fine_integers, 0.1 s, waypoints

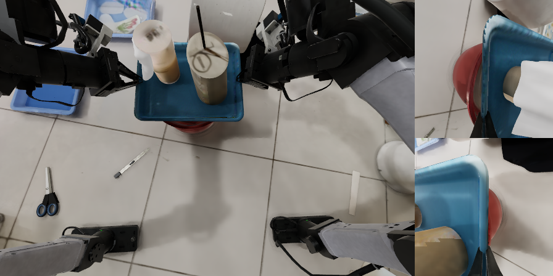R 422 -102 197, 30 46 -83, -2 -87 -49, 3. L 423 158 198, 29 -59 -75, 0 -78 62, 2. Camera 203 -1 557, 19 -3 -98, -4 -100 2
42198,-10210,19738,-26023,1376,-3953,303,42254,15796,19810,24506,1221,3618,165

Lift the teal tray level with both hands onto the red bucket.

42624,-9735,18051,-25838,1331,-3796,0,42564,15882,18166,24551,1309,3513,0
